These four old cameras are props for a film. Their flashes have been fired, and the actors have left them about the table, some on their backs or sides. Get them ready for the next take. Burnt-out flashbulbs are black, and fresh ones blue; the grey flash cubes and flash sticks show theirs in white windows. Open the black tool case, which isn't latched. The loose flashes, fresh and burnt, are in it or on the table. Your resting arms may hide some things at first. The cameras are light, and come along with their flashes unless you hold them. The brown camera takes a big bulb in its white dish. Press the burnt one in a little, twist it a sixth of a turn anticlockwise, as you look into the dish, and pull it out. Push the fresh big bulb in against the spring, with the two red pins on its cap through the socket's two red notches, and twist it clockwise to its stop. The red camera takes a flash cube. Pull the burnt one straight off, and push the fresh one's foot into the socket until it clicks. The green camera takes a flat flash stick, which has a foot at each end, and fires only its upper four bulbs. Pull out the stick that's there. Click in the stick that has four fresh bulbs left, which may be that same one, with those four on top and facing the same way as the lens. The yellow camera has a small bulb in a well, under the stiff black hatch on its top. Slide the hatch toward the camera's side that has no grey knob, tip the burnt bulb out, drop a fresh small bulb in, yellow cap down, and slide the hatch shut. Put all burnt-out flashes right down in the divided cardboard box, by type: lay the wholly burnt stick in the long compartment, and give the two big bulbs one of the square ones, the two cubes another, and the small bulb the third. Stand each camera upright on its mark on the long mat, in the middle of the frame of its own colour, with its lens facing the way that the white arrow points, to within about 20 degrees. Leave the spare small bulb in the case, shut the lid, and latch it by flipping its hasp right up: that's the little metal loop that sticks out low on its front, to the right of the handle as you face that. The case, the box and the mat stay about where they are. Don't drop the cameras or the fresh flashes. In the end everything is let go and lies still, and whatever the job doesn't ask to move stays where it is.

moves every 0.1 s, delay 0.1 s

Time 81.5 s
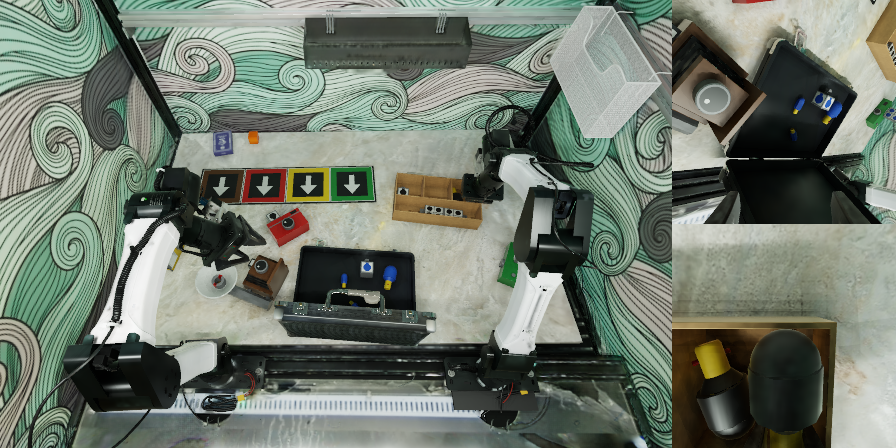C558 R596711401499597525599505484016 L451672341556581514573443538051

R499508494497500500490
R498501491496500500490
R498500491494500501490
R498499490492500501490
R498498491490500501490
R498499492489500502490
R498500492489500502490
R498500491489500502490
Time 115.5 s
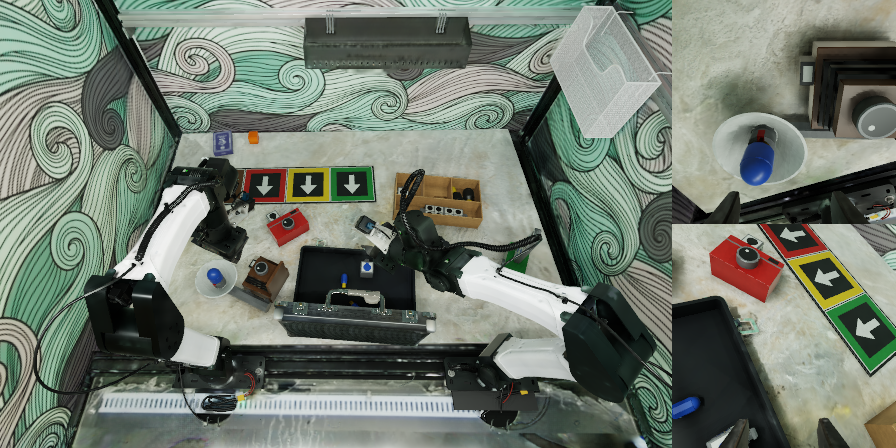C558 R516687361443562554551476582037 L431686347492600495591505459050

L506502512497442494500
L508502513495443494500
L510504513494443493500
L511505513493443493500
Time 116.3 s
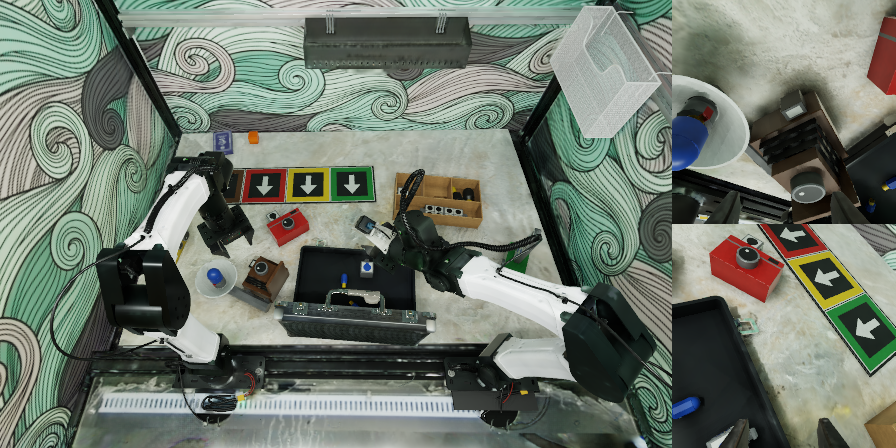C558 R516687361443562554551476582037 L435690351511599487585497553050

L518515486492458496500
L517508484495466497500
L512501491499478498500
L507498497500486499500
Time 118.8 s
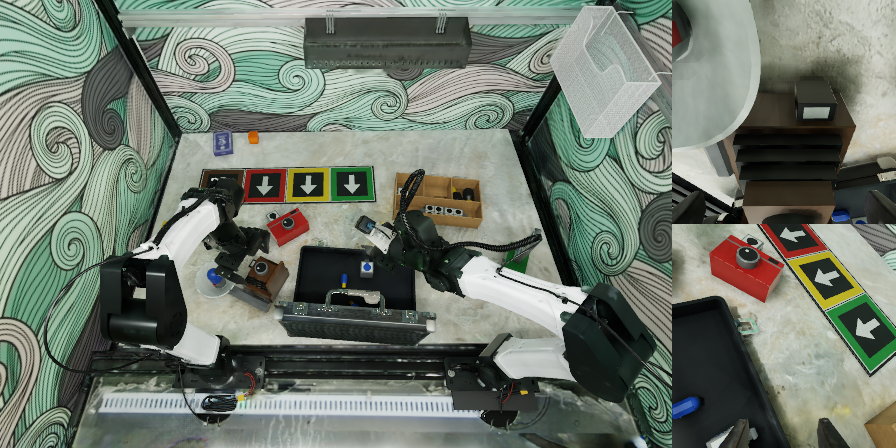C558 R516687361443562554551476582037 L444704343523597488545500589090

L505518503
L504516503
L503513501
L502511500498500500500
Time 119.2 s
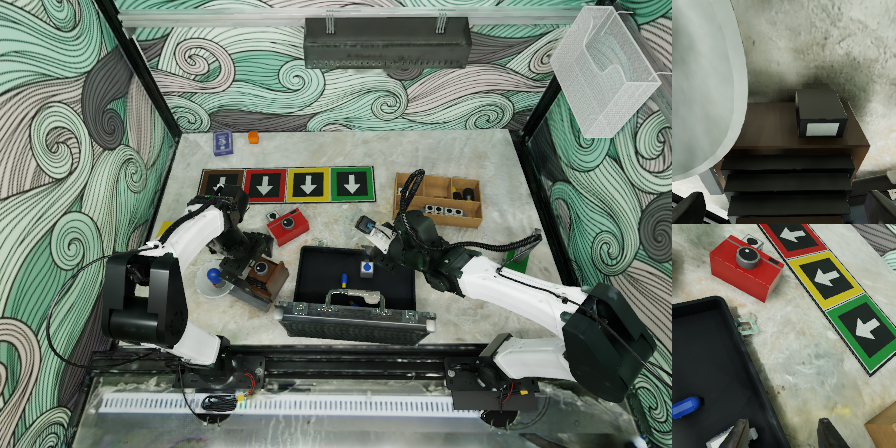C558 R516687361443562554551476582037 L446708342523597488546500589090

L501508501
L501507501
L501505500
L501505500
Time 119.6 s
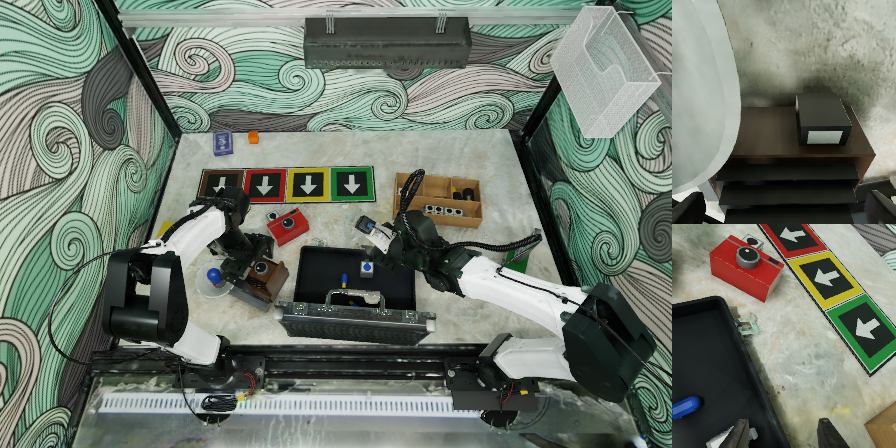C558 R516687361443562554551476582037 L446710343523597488545500589090

L501505500
L501505500
L500504500
hold
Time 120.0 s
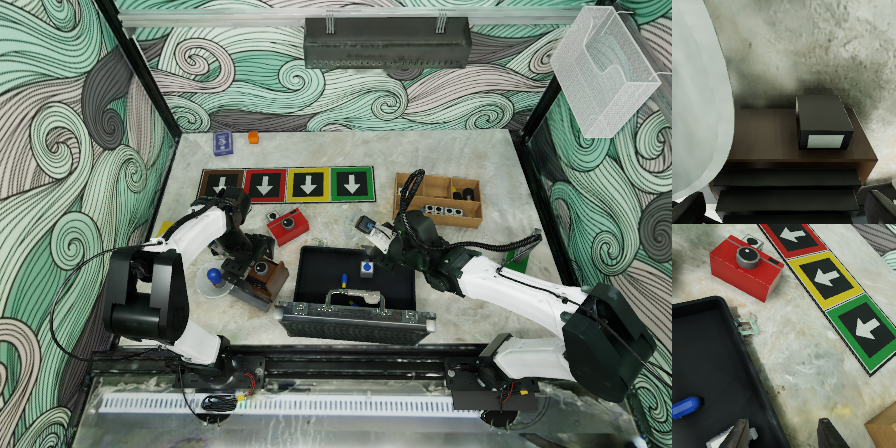C558 R516687361443562554551476582037 L446710343523596487546501589090

hold
hold
hold
L500500500500500500466
L500500500500500500466
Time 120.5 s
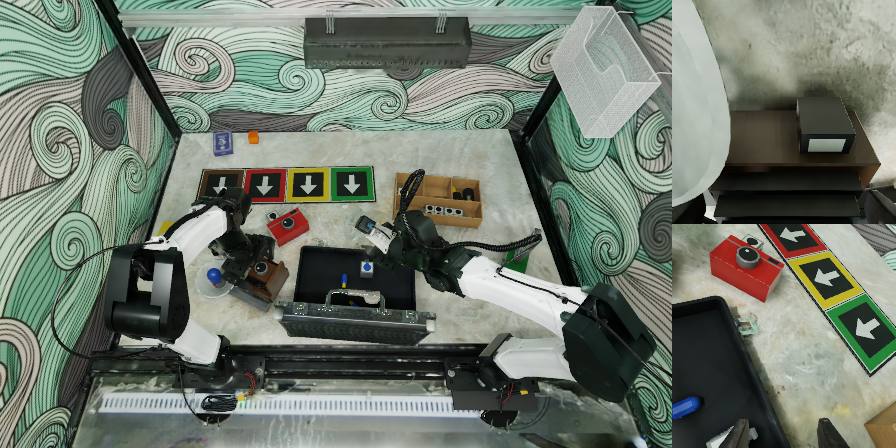C558 R516687361443562554551476582037 L446711343523596487546501589090

L500500500501500500482
L500500501501500500488
L500500501501500500488
L500500501501500500488
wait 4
L499500500
L499500499500500501490
L499497497499500501490
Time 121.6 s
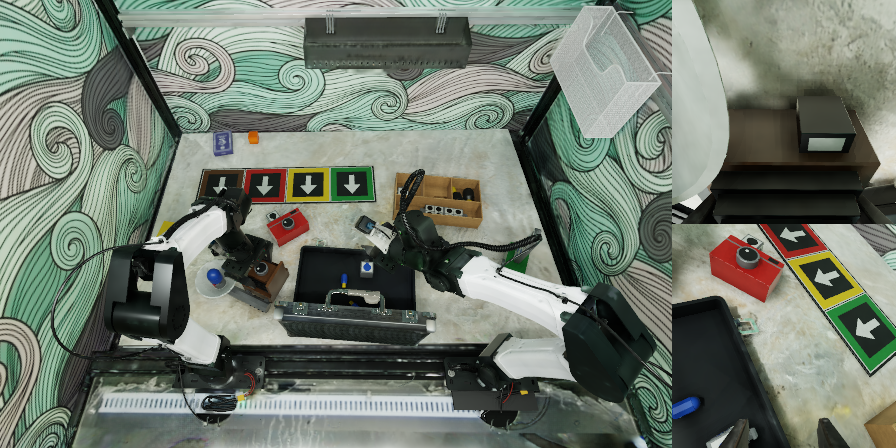C558 R516687361443562554551476582037 L446711342523596486546502589069

L499494496
L499488494497500501490
L499482492496500501490
L499471494497501501490
L499460498500502501490
L494452516509507501490
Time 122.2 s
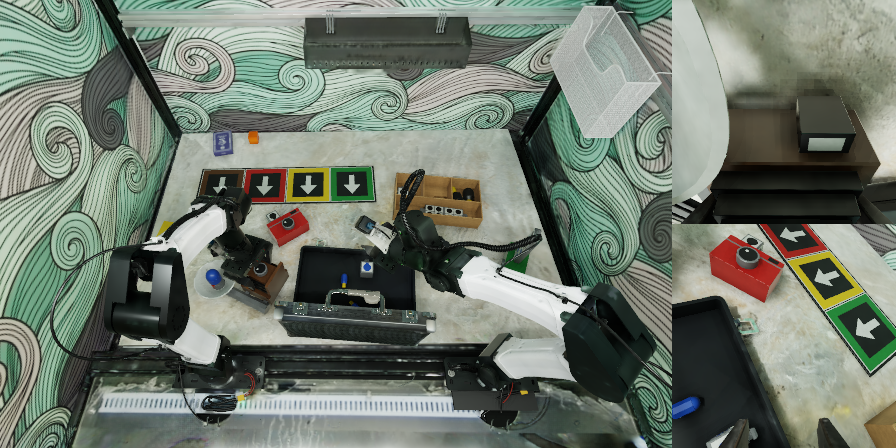C558 R516687361443562554551476582037 L446710341523596484546504589069

L490450528516511501490
L478452548525517504490
L468456563533521507490
L459461575539525512490
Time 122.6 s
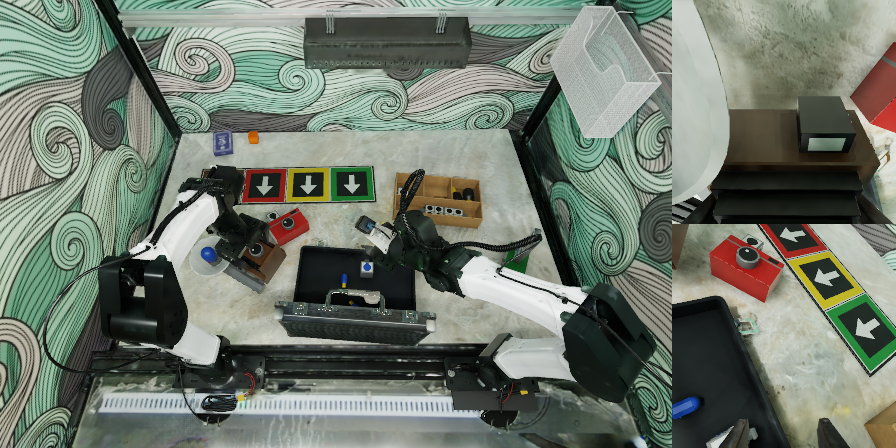C558 R516687361443562554551476582037 L445698350523597496552491585069

L457465583544527516490
L459466586546528520490
L460465589548528523490
L462463588549526525490
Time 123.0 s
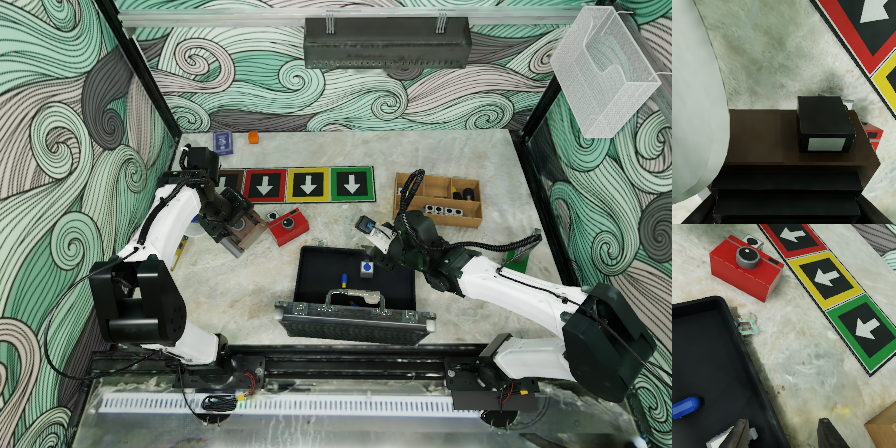C558 R516687361443562554551476582037 L433692370516595525570471565069

L462463585549523527490
L465464581547520528490
L466460581547517528490
L469457580547514527490
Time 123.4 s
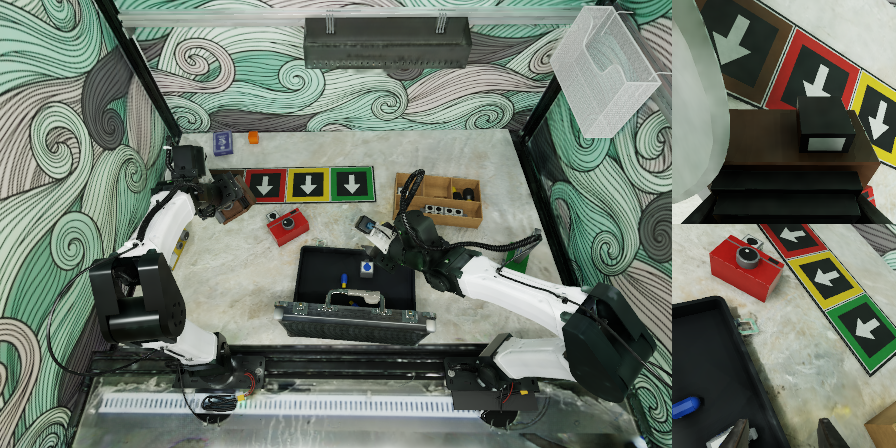C558 R516687361443562554551476582037 L424689389509583556587467536069

L470454578547512527490
L473454573546510526490
L475453569546509526490
L477457561544507525490
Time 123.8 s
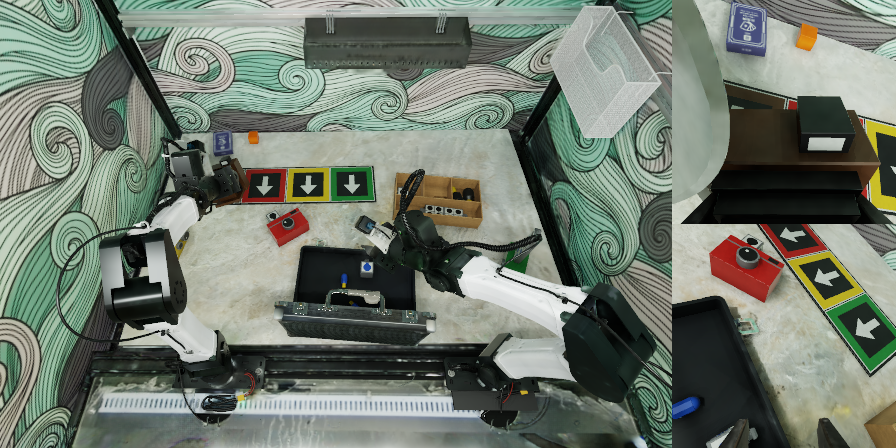C558 R516687361443562554551476582037 L417691406504565576596477515069

L478460555542506524490
L481467545537505521490
L483472537533504518490
L487477528527503513490
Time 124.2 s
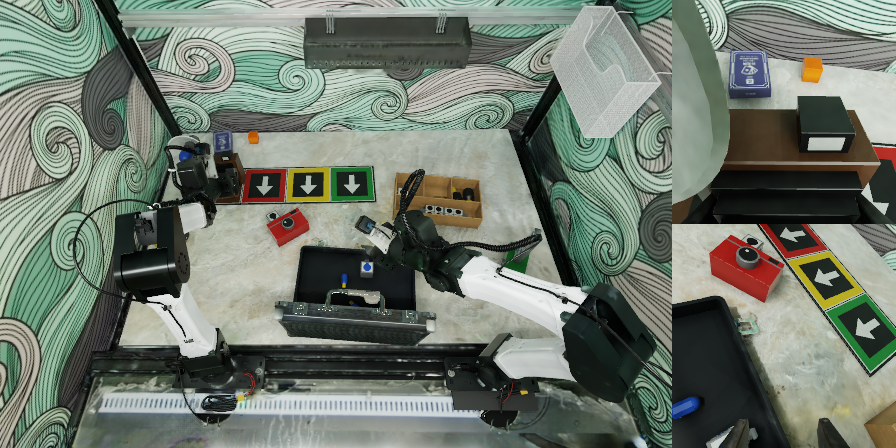C558 R516687361443562554551476582037 L413699418500548588600492505069

L491481522522502510490
L493470519520502508490
L493464517518501506490
L494463516516501505490
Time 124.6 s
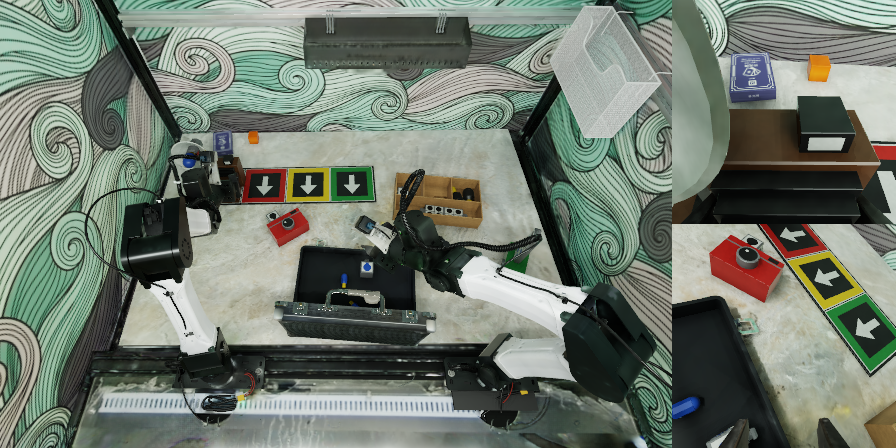C558 R516687361443562554551476582037 L411705421499542591600497503069

L494463516516501505490
L494463516516501505490
L494463516516501505490
L494463515515501504490
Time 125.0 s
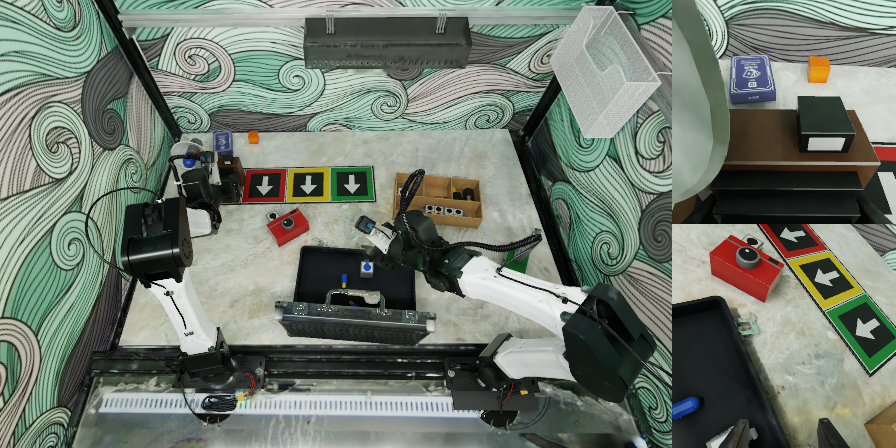C558 R516687361443562554551476582037 L411705421499541591600497502069

L495466514514500504490
L496470512512500503490
L498475510510500502490
L499482507507500501490
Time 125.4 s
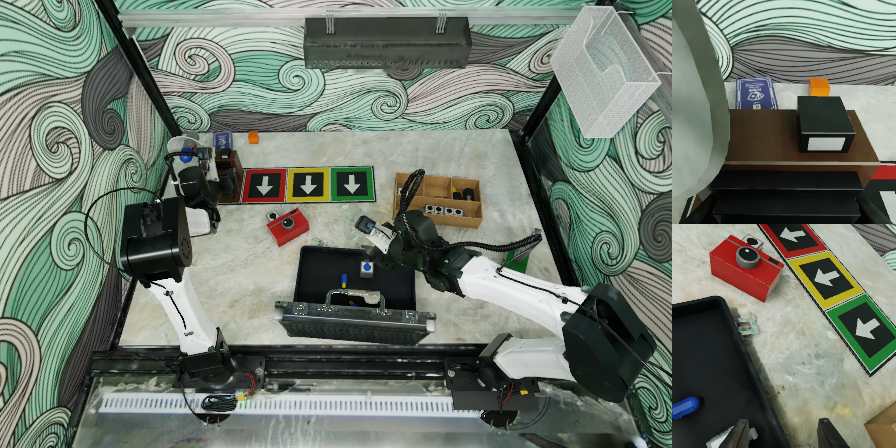C558 R516687361443562554551476582037 L410699423498533594600500502069

L499490503504500501490
L500496501
hold
hold
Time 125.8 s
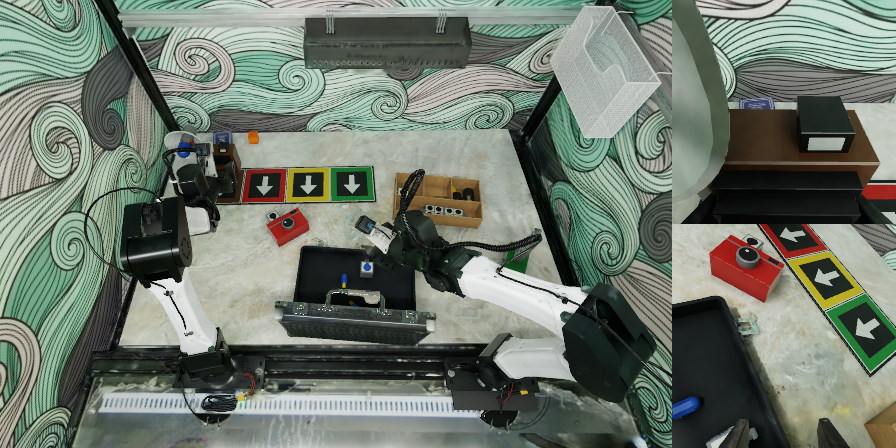C558 R516687361443562554551476582037 L410695425498528596600501502069

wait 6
L499504499500500500490
L498506500502500500490
L497515499
L495525498500500500490
L495530496
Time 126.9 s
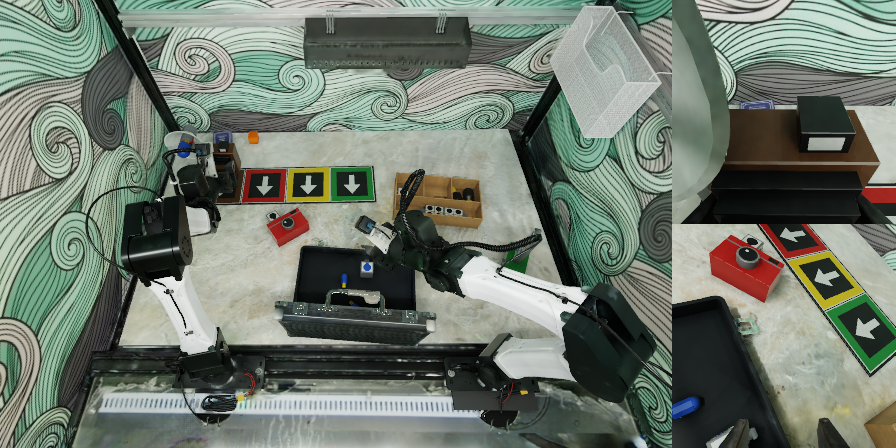C558 R516687361443562554551476582037 L410696425498526596600501502069

L497530494
L499524494
L501518495499501500490
L501515495
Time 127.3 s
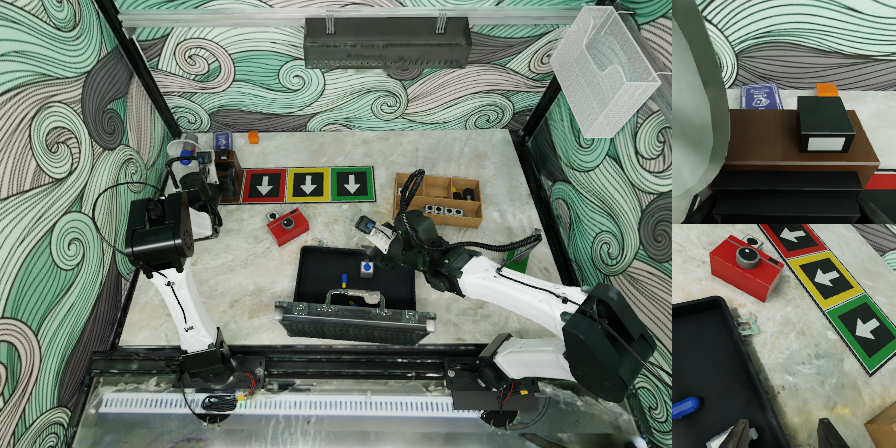C558 R516687361443562554551476582037 L408703425498528596600501502069

L500513495
L500512495
L500513494
L500512494
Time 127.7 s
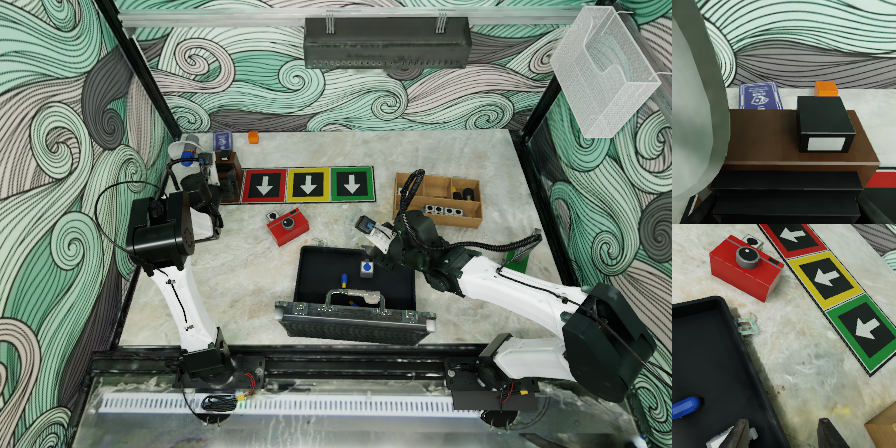C558 R516687361443562554551476582037 L409704425498527596600502502069

L500511494
L500511494
L501512494497500499490
L500511495497500499490
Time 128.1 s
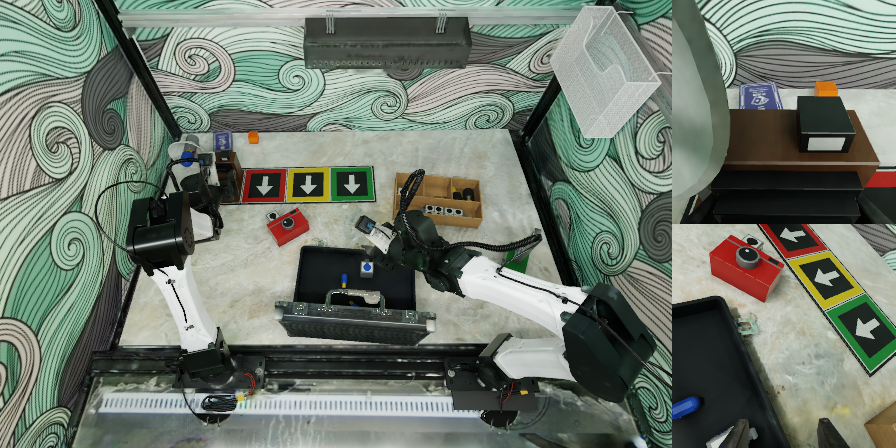C558 R516687361443562554551476582037 L408705425498527596600502502069

L501507497
L500503498
hold
hold
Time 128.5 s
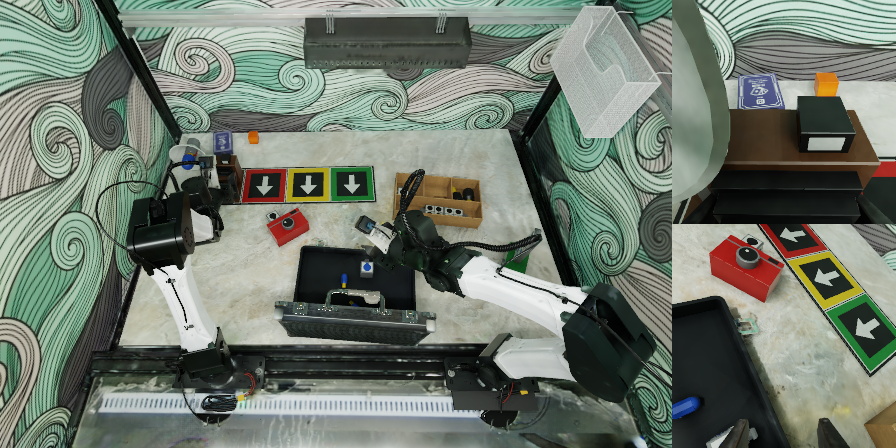C558 R516687361443562554551476582037 L409707424498529596600501501069

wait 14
L500502499499500500522
L500502499499500500522
L500501500499500500516
L501502500
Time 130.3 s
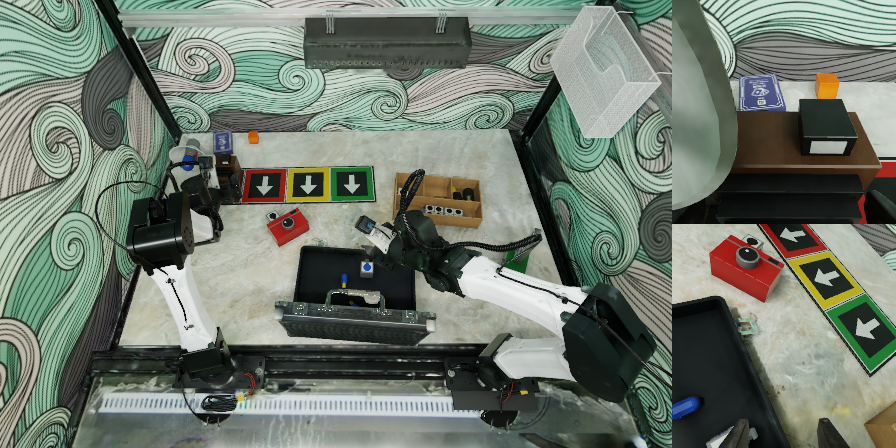C558 R516687361443562554551476582037 L408706424498528596600501502089

L502503500
L501503499
L501503499
L502503499
L502502497
L502501495
L502501489
L502500486
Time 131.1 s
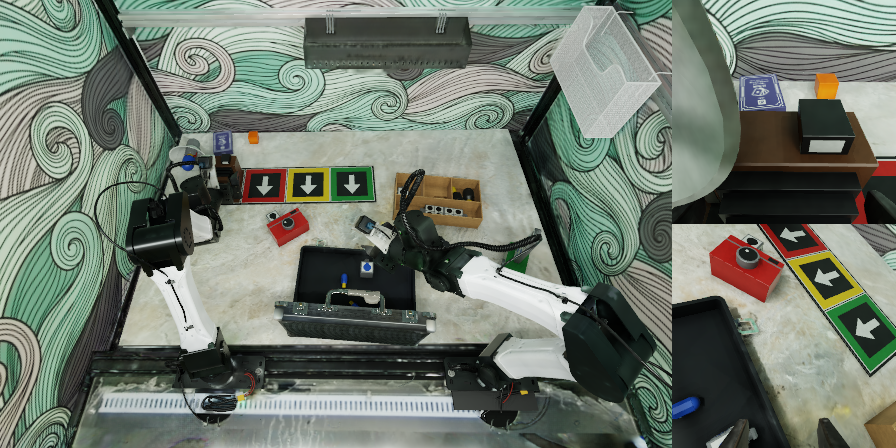C558 R516687361443562554551476582037 L408706423498528596600501502090

L502502480497501499500
L501501477495501499500
L501494469492500497500
L503490463489499495500
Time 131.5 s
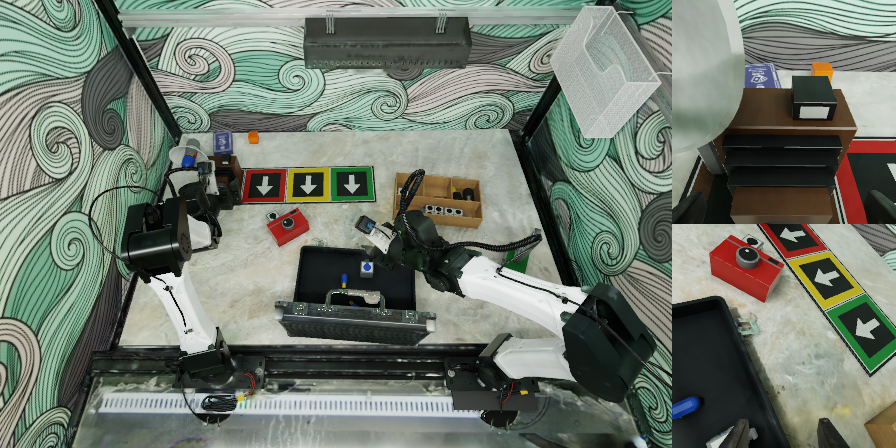C558 R516687361443562554551476582037 L409706416499532595600500501090

L512490461484500491500
L519495462480500487500
L526505464475500484500
L530516462471499482500
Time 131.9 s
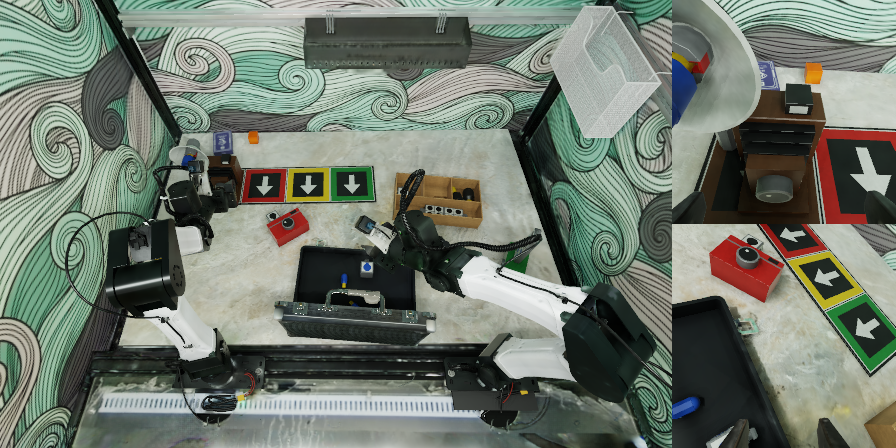C558 R516687361443562554551476582037 L411695406499540592600495503090

L535520462468499481500
L534515463467498482500
L531507466467496483500
L529504465467494485500
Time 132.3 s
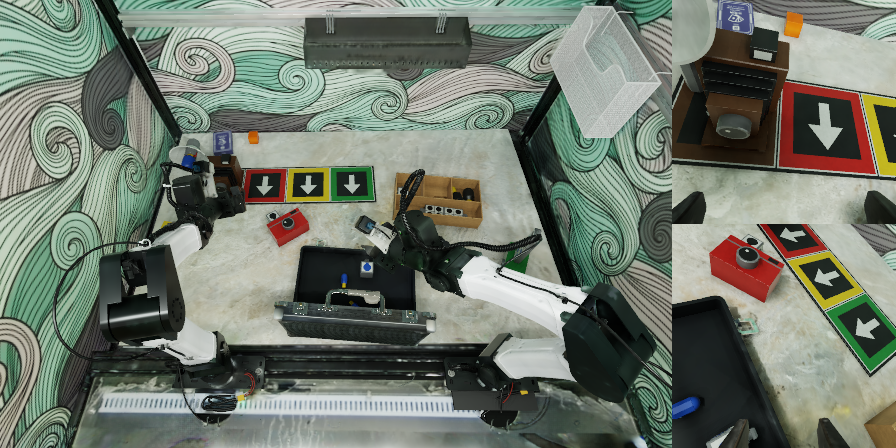C558 R516687361443562554551476582037 L420696397508561579598480506090

L529505465465493486500
L528506464463492488500
L527506467460491490500
L526508470458491493500
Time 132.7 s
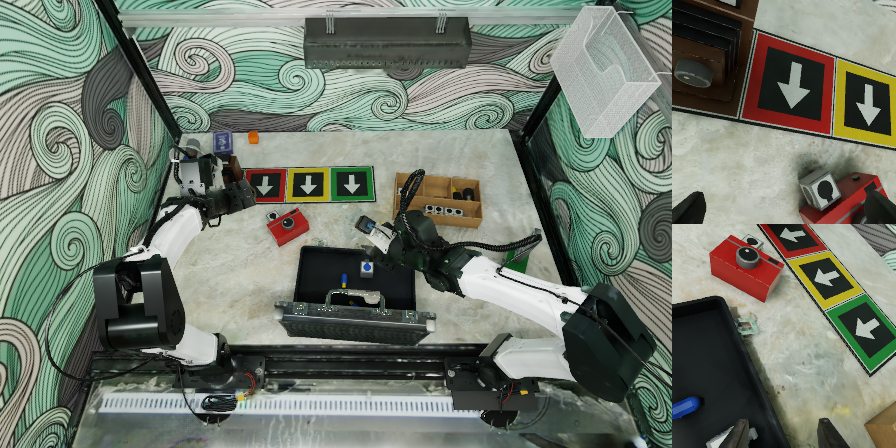C558 R516687361443562554551476582037 L430691390515577561594470515090

L528515471454490495500
L529519468452490497500
L532519469451489498500
L533517470452489499500
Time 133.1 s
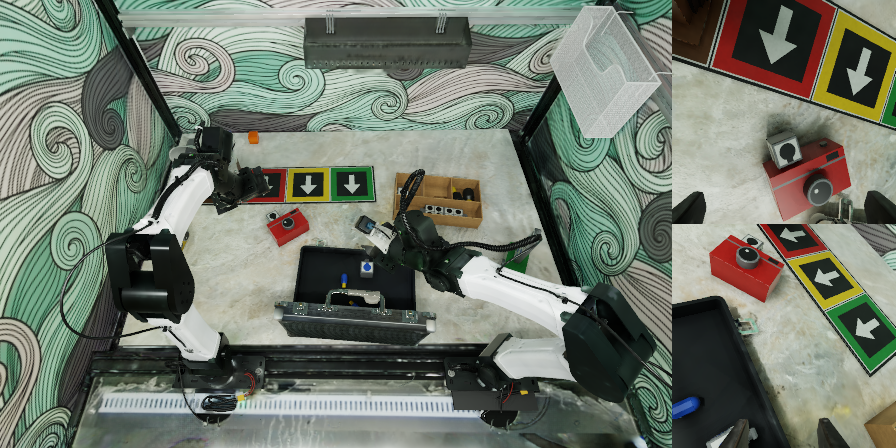C558 R516687361443562554551476582037 L441689389518593533591471530090

L535517475455488499500
L536518477457488499500
L533518481464489499500
L529519485470490499500
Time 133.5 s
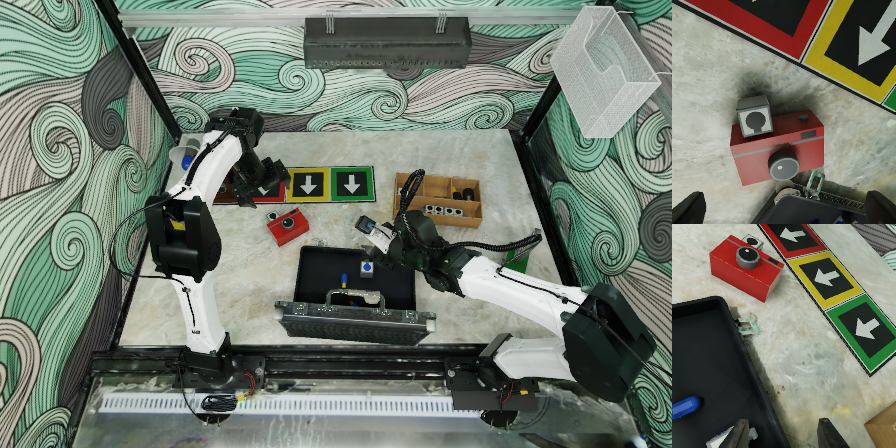C558 R516687361443562554551476582037 L453691390519598503587482545090

L516515481477493500500
L507511481483495501500
L501509480486497502500
L500508484489498502500
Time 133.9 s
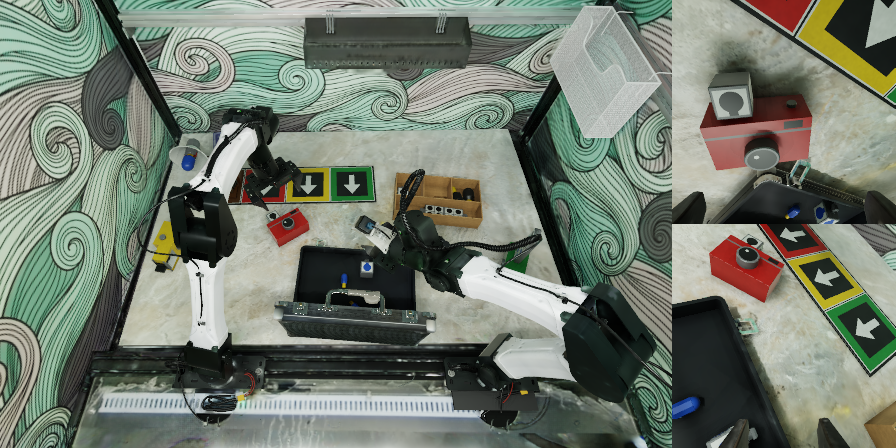C558 R516687361443562554551476582037 L458694389521597490584487552090

L501509487491499502500
L501509489491499501500
L501509491492500501500
L501507493494500501500
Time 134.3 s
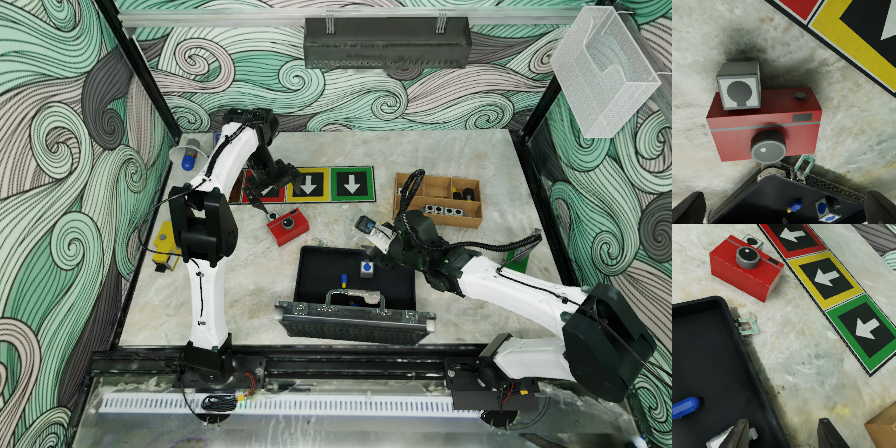C558 R516687361443562554551476582037 L458694387520597487584490554090

L501504495497500501500
L501500497
hold
hold
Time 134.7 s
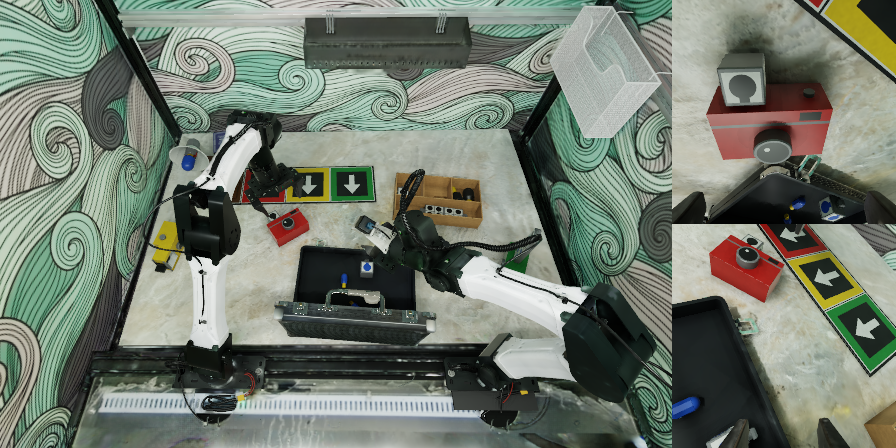C558 R516687361443562554551476582037 L459696385520596482584493555090

hold
hold
hold
L499498500
L499497501
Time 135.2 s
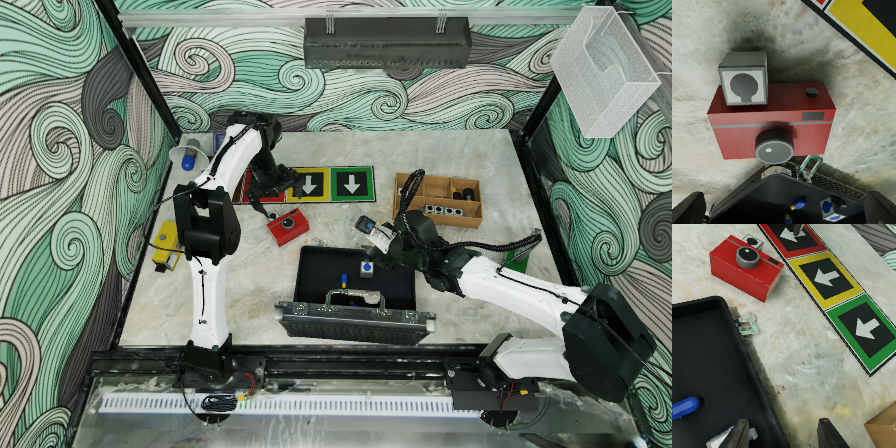C558 R516687361443562554551476582037 L459696385519596481584494555090

L499497502
L499497502
L499497502
L499497502
L499497502
L500497502
L500497501
L500497501
L500498501
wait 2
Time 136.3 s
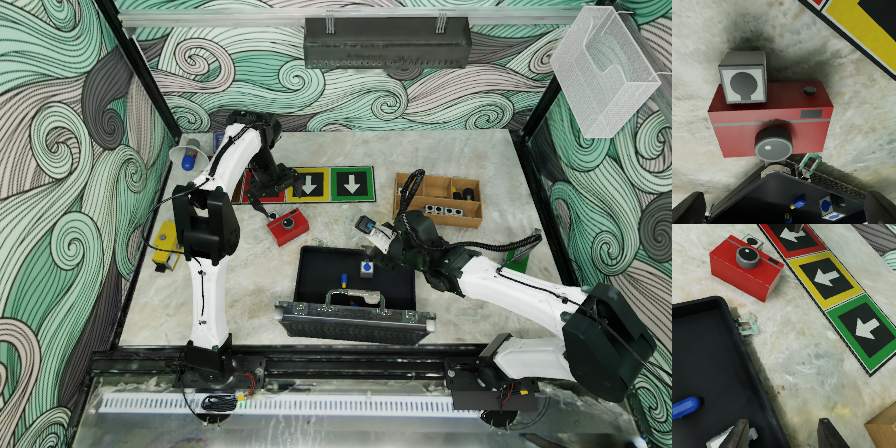C558 R516687361443562554551476582037 L459695385520596482584493555090

hold
hold
L500509499497500501477
L500516497494501502477
L501526495492501502488
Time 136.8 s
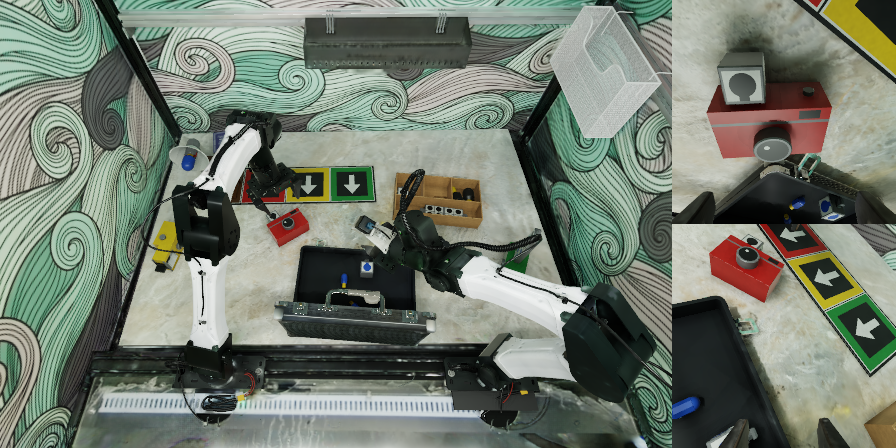C558 R516687361443562554551476582037 L459695385520596483583493555073

L503536493490501503500
L504540490490501503500
L504539489492501502500
L504533491494501502500
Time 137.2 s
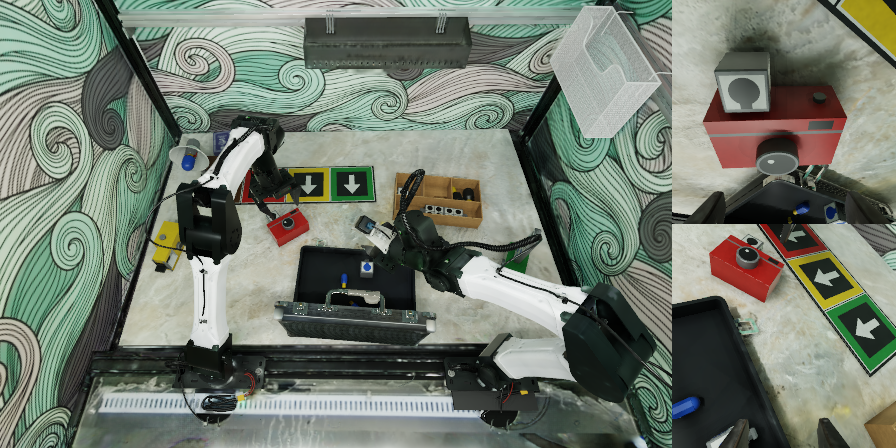C558 R516687361443562554551476582037 L459701383519596477584497554067

L503527494496500501500
L503519497
L503517495497500501500
L503512496
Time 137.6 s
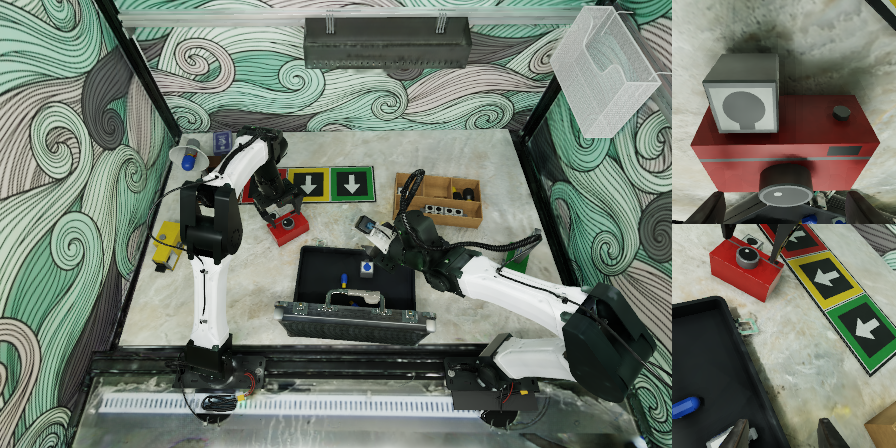C558 R516687361443562554551476582037 L459707381518595474584499554067

L503509497
L502507497
L502507497
L501507496
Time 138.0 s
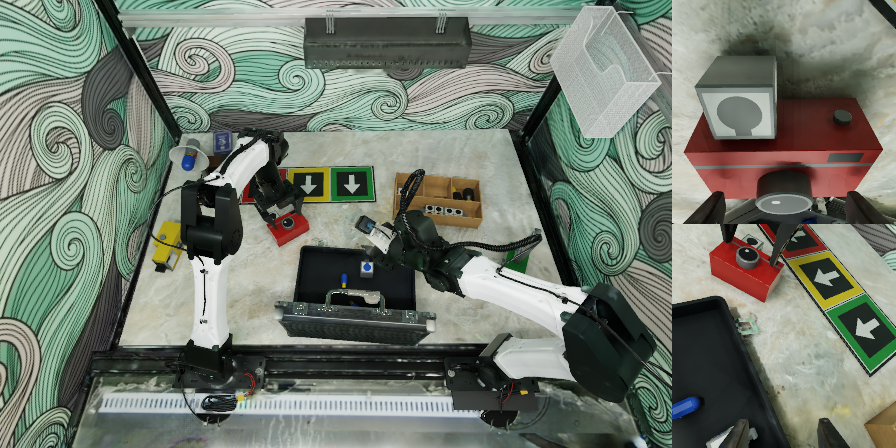C558 R516687361443562554551476582037 L460708381518595474584499554067

L501507496
L501507496
L501506497
L500506498
L500506498
L499505499
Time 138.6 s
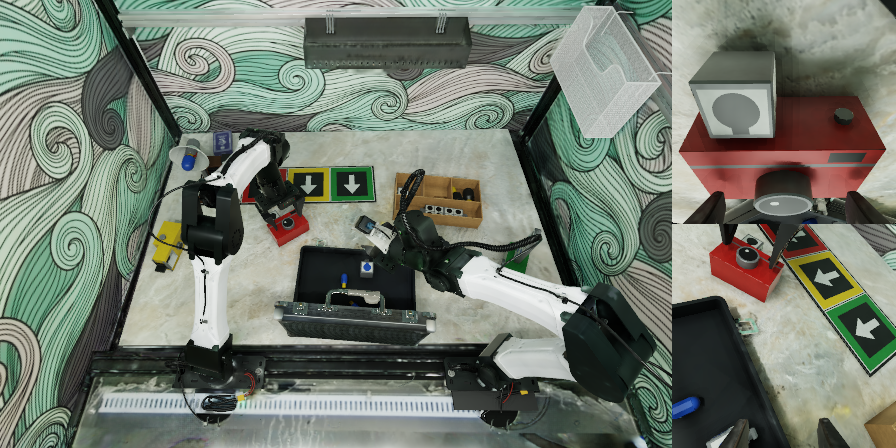C558 R516687361443562554551476582037 L460709380517595474584500554067

L499503499
hold
hold
hold
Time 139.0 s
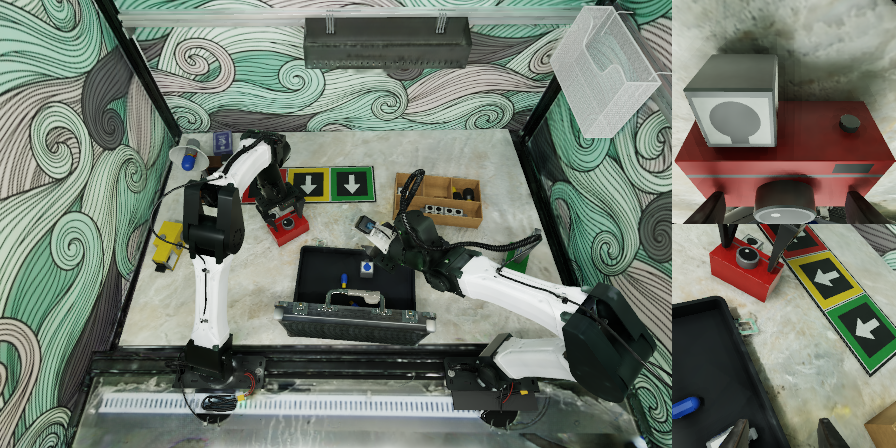C558 R516687361443562554551476582037 L460710380517595472584501554067

hold
L500499500500500500460
L500499500500500500460
L499499500500500500470
L500499500500500500484
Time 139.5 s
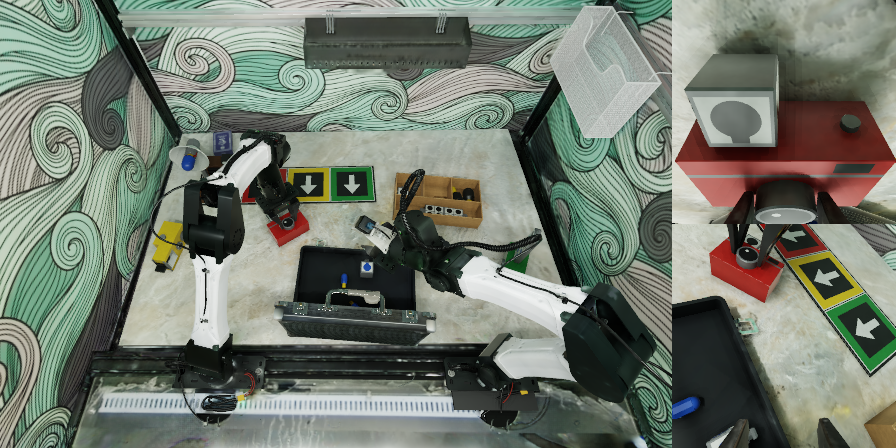C558 R516687361443562554551476582037 L460710380517595472584501554034

L500499500500500500484
L500499500500500500484
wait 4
L499499499
L499499498499500501490
L499494496
L499489495
L498480496500500500490
L498471499502501500490
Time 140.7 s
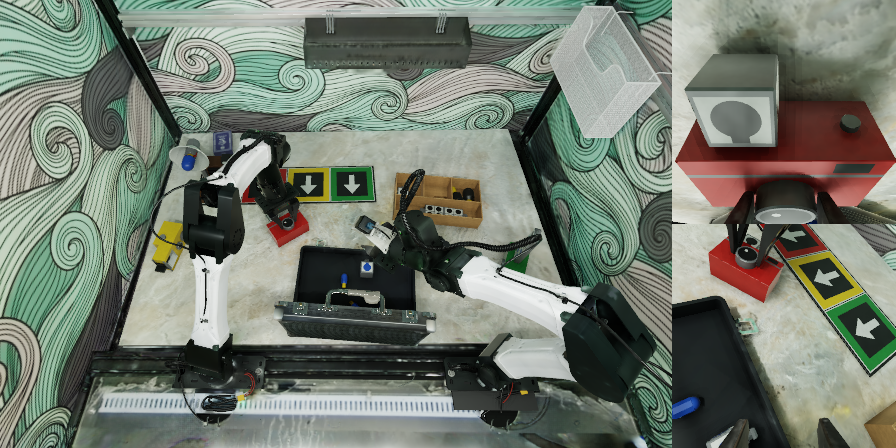C558 R516687361443562554551476582037 L460710380517594471584502554034

L499463513512503500490
L499458524521505500490
L496462526530510504490
L495464527538515506490
